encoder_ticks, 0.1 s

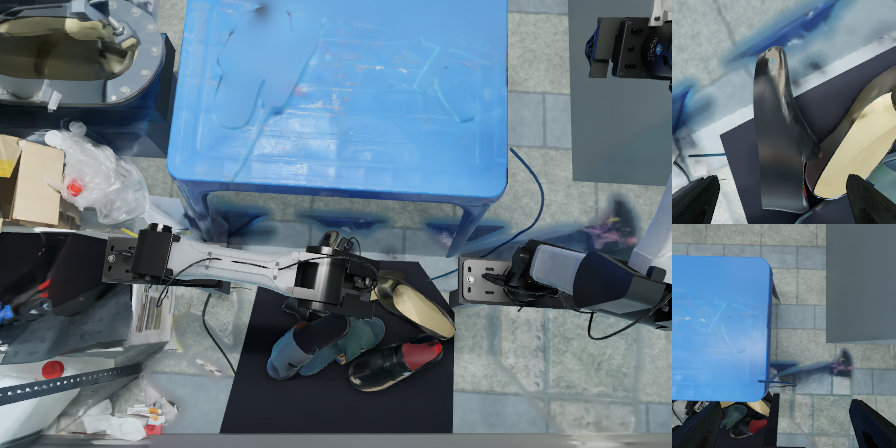R joints -12 76 98 -83 -6 -12, 276 -350 811, 49 1 -87, 3 -100 0, 92. L joints -96 174 69 11 -21 -69, 32 45 163, 36 3 -93, -42 -88 -19, 92. Camera -104 4 1455, 20 1 -98, 6 -100 0
1913,2916,3167,1100,1976,1910,92,958,4025,2833,2171,1812,1262,92

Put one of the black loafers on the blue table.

1913,2916,3167,1100,1976,1910,92,972,4038,2846,2176,1811,1277,92
